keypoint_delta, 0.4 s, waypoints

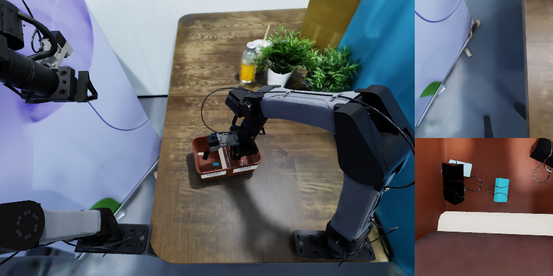R 64 609 326, -29 95 -16, -19 10 98, 18. L -334 345 359, 2 88 47, 100 -1 -2, 89. Camera 667, -4 84 55, 100 4 0

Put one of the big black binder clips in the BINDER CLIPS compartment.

R485405501490503522491496513 L500500500505500500496500500
